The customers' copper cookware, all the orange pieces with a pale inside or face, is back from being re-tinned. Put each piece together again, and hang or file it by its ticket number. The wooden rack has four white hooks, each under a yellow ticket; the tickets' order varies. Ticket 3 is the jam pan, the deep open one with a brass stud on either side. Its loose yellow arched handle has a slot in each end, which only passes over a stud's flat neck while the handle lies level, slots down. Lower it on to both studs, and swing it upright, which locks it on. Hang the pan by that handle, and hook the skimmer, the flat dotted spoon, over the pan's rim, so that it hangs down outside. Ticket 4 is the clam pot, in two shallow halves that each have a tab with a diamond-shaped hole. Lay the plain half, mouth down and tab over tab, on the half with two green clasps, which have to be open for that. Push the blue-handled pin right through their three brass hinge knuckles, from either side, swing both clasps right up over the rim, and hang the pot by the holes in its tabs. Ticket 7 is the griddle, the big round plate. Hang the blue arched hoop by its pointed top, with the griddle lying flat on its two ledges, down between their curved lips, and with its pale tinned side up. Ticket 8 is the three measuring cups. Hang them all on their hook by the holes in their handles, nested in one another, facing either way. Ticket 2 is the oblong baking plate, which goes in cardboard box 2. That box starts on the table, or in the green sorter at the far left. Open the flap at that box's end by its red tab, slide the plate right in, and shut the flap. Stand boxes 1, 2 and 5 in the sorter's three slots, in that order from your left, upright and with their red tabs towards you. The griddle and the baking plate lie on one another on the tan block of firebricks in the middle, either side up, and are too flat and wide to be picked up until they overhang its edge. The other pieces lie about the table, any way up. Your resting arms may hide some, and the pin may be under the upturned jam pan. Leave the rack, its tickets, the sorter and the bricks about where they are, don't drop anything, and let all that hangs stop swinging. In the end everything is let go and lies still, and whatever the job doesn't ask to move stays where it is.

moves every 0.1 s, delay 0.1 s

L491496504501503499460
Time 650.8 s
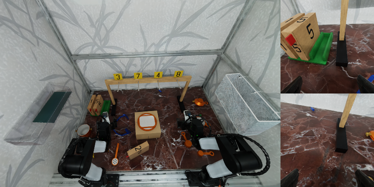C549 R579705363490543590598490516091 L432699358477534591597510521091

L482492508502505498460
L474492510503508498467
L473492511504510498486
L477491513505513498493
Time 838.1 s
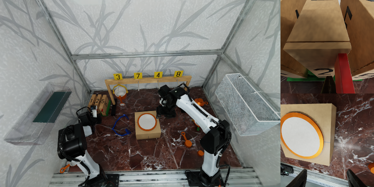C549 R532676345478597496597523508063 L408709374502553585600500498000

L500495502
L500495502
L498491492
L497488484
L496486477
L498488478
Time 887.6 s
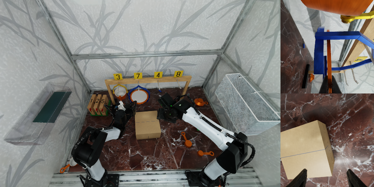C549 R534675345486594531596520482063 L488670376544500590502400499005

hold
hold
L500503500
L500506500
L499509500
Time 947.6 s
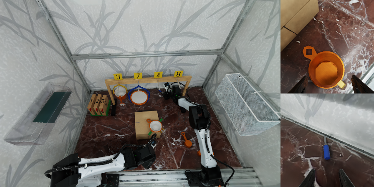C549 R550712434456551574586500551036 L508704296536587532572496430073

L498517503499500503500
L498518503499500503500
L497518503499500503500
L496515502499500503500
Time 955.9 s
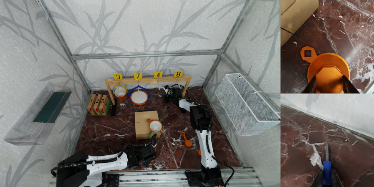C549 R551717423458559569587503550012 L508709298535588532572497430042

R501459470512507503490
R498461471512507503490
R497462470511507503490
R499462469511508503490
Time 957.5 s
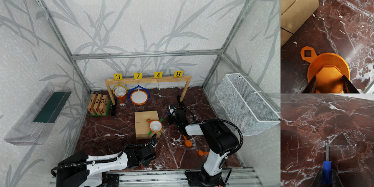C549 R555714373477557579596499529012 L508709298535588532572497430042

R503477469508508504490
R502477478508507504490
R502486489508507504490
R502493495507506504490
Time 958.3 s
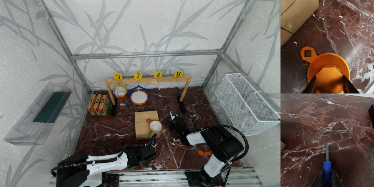C549 R556716363482555582597498523012 L508709298535588532572497430042

R499496499506502504490
R500497499505502504490
R500499498505502503490
R500498498504502503490
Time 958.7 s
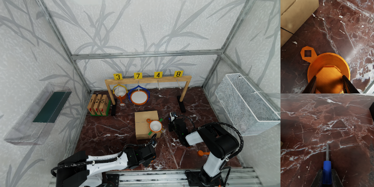C549 R555717364482553583598499522012 L508709298535588532572497430042

R501498496503502502490
R501498495502501502490
R502498494
R501498495
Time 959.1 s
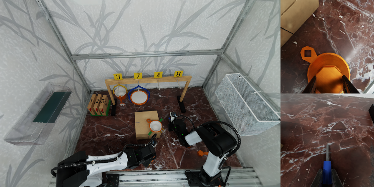C549 R555717364482551584598499522012 L508709298535588532572497430042

R501498495
R501498495
R501498495
R501498497
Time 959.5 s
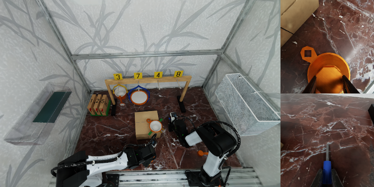C549 R556717363482551584598500521012 L508709298535588532572497430042

R500498498
R500498499
R500498499
hold
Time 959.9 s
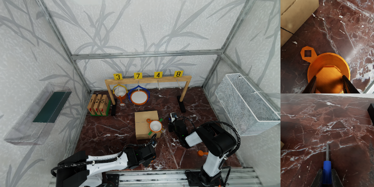C549 R556717363482550585598500521012 L508709298535588532572497430042

hold
hold
hold
R500498501
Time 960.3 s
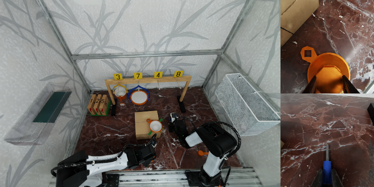C549 R556717363482551584598500521012 L508709298535588532572497430042

R500498501
R500498501
R499498501501500500514
R499498501501500500509
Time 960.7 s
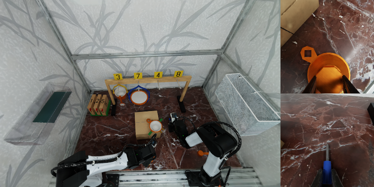C549 R556717362482551584598500521013 L508709298535588532572497430042

R500498502501500500507
R500498502
R500498502
R500498502
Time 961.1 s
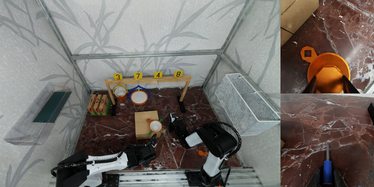C549 R556717362482551584598500521021 L508709298535588532572497430042

R500498502
R500498502
R500498502
R500499501
R500498501
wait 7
R504501491492500499509
R508503480485501498509
R508504481486500498506
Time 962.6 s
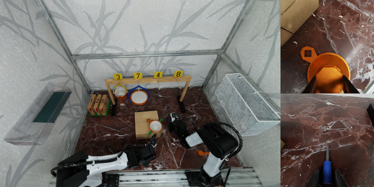C549 R556715362482552584598500521029 L508709298535588532572497430042

R505510484480500497500
R504517486474499495500
R503515489469499494500
R503510488468500495500
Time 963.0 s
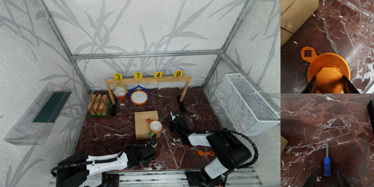C549 R556711361484563576598499521029 L508709298535588532572497430042

R505514483466500494500
R506519477464499493500
R508521474463499493500
R508522474462500493500
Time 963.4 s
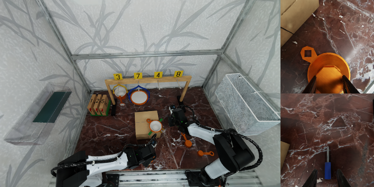C549 R555707363487578561598500522029 L508709298535588532572497430042

R507524476461500493500
R507524477461500493500
R506522479467500495500
R506521479473500496500
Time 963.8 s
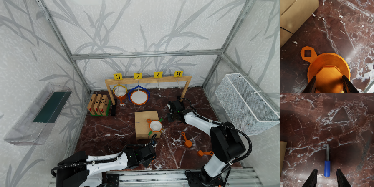C549 R555708365492591540598499522029 L508709298535588532572497430042

R506521479478500496500
R504519484480500497500
R503517489482500498500
R503515489485500498500
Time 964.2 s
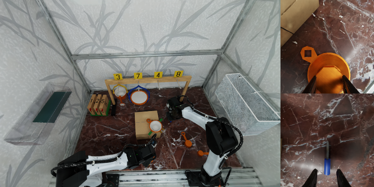C549 R555709365495596529598499522029 L508709298535588532572497430042

R504514486485500498500
R505514483483500498500
R504513485485500498500
R505514484487500498500
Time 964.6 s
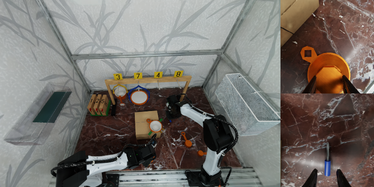C549 R555709365496597524598499522029 L508709298535588532572497430042

R505515482488500498500
R505514484489500499500
R504514485490500499500
R503513486490500499500
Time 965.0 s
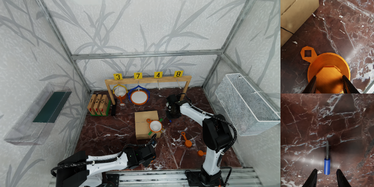C549 R555710364496598521598499522029 L508709298535588532572497430042

R503512488492500499500
R502507492494500500500
R501502496
hold
